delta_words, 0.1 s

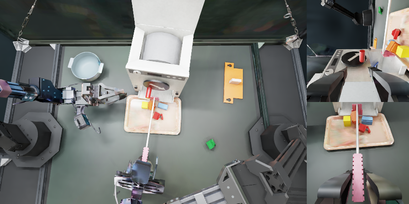R -39 632 -59, 12 71 69, 99 -1 -17, 18. L -113 562 155, 100 0 2, 0 100 1, 39. Camera 703, -1 98 22, 100 1 0

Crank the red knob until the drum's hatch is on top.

R right 6 near 26 ccw 2 close 18 L right 0 tipaway 0 open 1
